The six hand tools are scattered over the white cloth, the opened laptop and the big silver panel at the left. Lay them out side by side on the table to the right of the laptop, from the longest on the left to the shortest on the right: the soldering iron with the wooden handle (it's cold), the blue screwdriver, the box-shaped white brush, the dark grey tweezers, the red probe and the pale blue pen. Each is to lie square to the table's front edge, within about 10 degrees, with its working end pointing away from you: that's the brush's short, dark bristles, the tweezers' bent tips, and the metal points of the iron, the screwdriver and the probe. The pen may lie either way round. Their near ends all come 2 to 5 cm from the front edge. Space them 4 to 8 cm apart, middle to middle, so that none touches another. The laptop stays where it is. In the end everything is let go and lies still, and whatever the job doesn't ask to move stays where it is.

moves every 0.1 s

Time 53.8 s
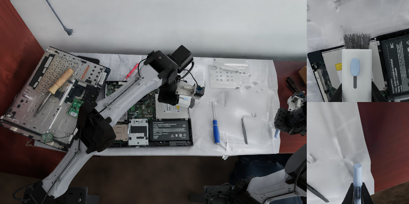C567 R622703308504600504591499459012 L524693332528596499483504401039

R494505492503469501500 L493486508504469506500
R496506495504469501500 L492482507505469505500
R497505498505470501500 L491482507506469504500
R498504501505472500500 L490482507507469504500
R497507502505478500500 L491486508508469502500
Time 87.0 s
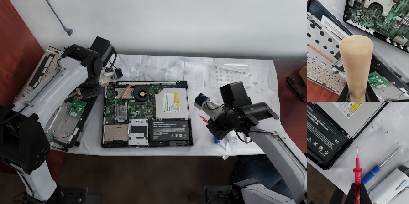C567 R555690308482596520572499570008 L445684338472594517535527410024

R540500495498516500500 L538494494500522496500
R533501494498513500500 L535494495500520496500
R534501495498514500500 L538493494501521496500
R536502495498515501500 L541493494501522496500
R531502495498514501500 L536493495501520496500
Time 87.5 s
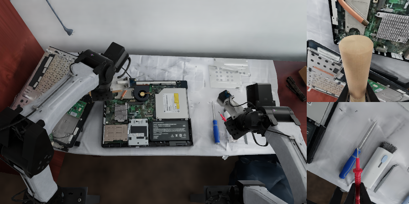C567 R571689307488596523586499550008 L457684335478595521512524404024

R532504495498514501500 L539493494501521496500
R533504496499515501500 L541493494501522496500
R530504496499513501500 L537492496502519496500
R531506497499514501500 L540492496502520496500
R533508498499514501500 L542492497502521496500
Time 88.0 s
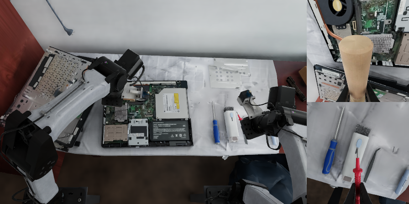C567 R585690306493597525595499531008 L468684332484596524490523403024

R532509499499514502500 L540492499502520496500
R532514501500513502500 L542494498502520496500
R533518502500512501500 L542498498501520496500
R535520502501513501500 L543501497500520497500
R531528503501511501500 L548503496500522497500
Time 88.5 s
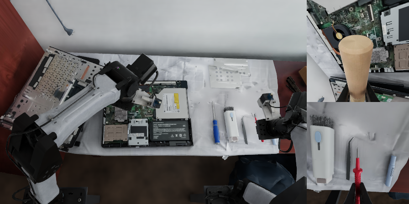C567 R600695305498597524600500509008 L480683329492596528468524408024

R527533504502509501500 L551502495500524497500
R520531505502505501500 L545501495500521497500
R512527506503502500500 L547501495500522496500
R506524508504500500500 L550502494500523496500
R502520506503500500500 L545502495500520496500
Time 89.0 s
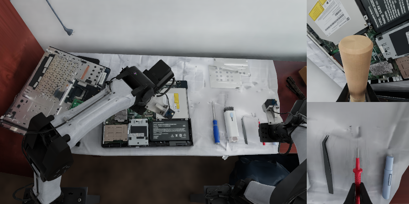C567 R606706304500597524600500502008 L495684327499596529446524419024

R501513505 L549504493501522496500
R501506504 L550504492501523497500
R501503503 L546503494501520497500
R499504501 L550504493501521496500
R498504500 L551505491500522496500
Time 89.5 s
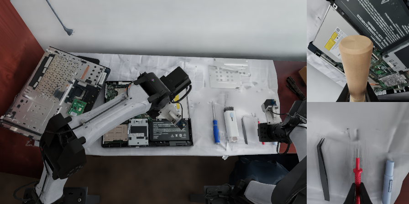C567 R607707306501597525600499502008 L509685324507595529429525434024

R498504500 L546504492500520496500
R498504499 L549506490501522496500
R498504499 L551507489501523497500
R498504499 L548507490501521497500
R498504499 L551509489501522496500
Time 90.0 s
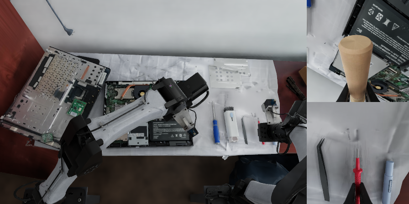C567 R607707306501597525600499502008 L524688322515595528416527453024

R498504499 L549512487501523497500
R498504499 L547510488501521497500
R498504499 L550514487501522496500
R499502499 L550516486501522496500
L547517486501521497500
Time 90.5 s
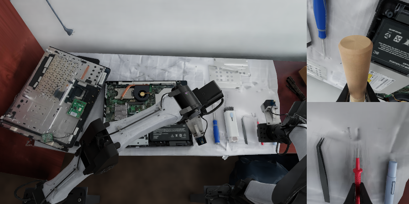C567 R607708306499597525600500502008 L539693319522594526408529474024

L543521487501520497500
L536522487501517497500
L530522488500515497500
L529518490500513496500
L527513491500511495500
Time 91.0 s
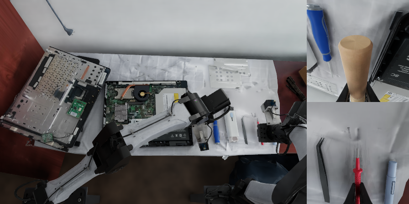C567 R607709306499597525600500502008 L547701317525594524405528489024

L523511492500508495500
L520509492500507495500
L518511492500506496500
L515515491499505497500
L513518490498505498500
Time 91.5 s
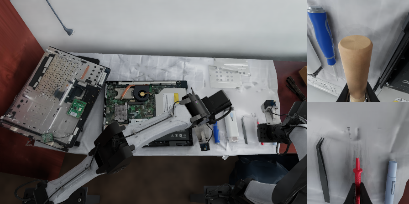C567 R607709305499597525600500502008 L549703317528593524405530493024

L513519489498505498500
L513517490498505498500
L512515490498504498500
L512511490498504498500
L512510489498504498500
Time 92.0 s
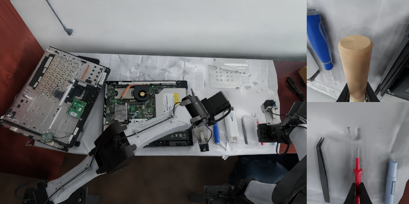C567 R607709305499597525600500502008 L550705317528593524405530494024

L511510489498504498500
L511510489498504498500
L511510490498504498500
L511508490498504498500
L511507490498504498500
L511507490498503498500
L511507490498503498500
L511507490498503498500
L511507490498503498500
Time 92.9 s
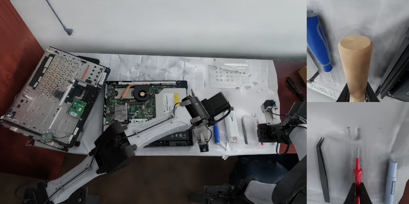C567 R607709305499597525600500502008 L550706317528593524405530494024

L511507490498503498500
L510506491498503498500
L508504495499502498500
L505499499
L503497502
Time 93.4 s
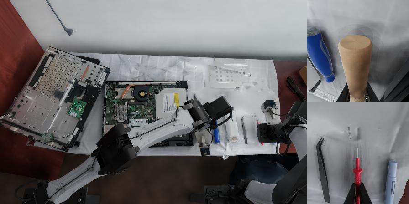C567 R607709305499597525600500502008 L552708314529593522405531496024

L502497502
L502497502
L501497501
L501498501
L501498501
L501498501
L501498501
L501498501
L501498501
L501498501
L501498501
R499502502 L502499502500502499500
R498504503 L504501502500503499500
R498506504 L504502503500504499500
R498508504 L504503503500503499500
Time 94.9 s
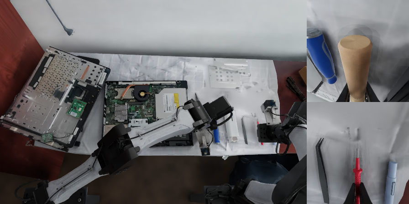C567 R607709306500597526600500502008 L553708314530593521405532498024

R499507503500500500520 L503502502500502499515
R498506502500500500520 L502501501500502499515
R498504503500500500513 L501500502500501500510
R498503503 L500501502
R498502503 L499501501
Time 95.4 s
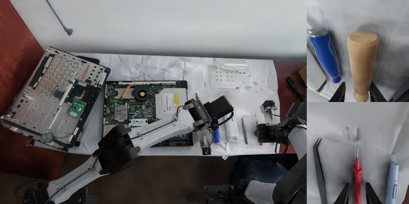C567 R607710306500597526600500502027 L555708314533592521406534500039

R498502502 L496504500
R498492501 L494494499
R498482500 L492483498
R497462500501503500500 L489464497498499502500
R496445502503507499500 L484451495497497502500
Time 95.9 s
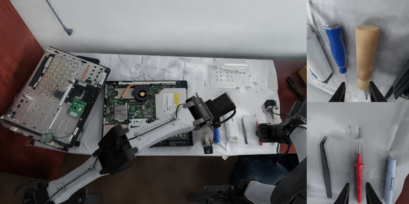C567 R607704305500596526600500501027 L555700314534591522406535500039

R486439504504506499500 L471446494496493501500
R475443503503505501500 L458451491494490502500
R467458501500502502500 L446465490493488504500
R467469500499501502500 L447461497496487500500
R471476502499500502500 L452462503498487497500
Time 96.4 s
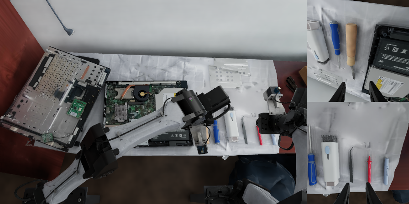C567 R597686309499594533600500502027 L541687311529594520406531490039

R479478502 L459466505499487496500
R487479503501502500500 L466472505500488495500
R491481503 L470477504499489496500
R493484503 L473480503499491497500
R496486504 L479481504500492497500
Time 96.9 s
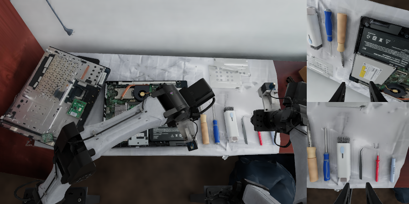C567 R591681309497595533600502503027 L530680312529593521408533479039

R499489504 L481483502500493497500
R501491503502501498500 L483483501500494497500
R501492503502501498500 L484483502500495498500
R501492504502501498500 L484483503501495498500
R501492504502501498500 L484483502500495498500
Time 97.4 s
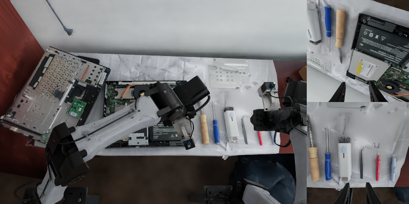C567 R590680309497595532600502502027 L526677312529593522409534475039

R501492504502501498500 L483484501500495498500
R501492504502501498500 L483484501500496498500
R501492504502501498500 L485487501500496499500
R502492504502501498500 L488488501500497499500
R502493504 L490490500
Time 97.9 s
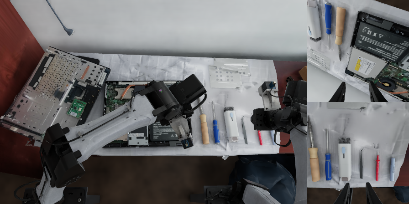C567 R590679310498594533600502502027 L524676312529593523410535473039

R502495503 L490491500
R501497502 L490491500
R501497502 L490490500
R501497502 L490491500
R501497502 L490490500
R500497502 L490491500
R500498502 L490491500
L490490500
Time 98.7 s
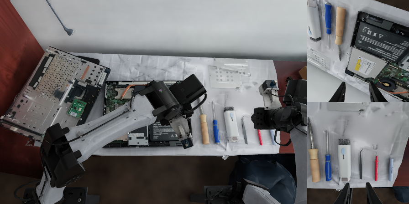C567 R590678310499594534600501502027 L524676312529593523410535473039

L490490500
L490491500
L490490500
L490490500
L490491500
L490490500
L490490500
L490490500
L490491500
L490490500
L491491500
L492494500
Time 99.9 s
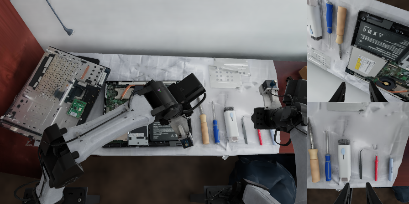C567 R590678310499594534600501501027 L524674312530593523411536473039

done
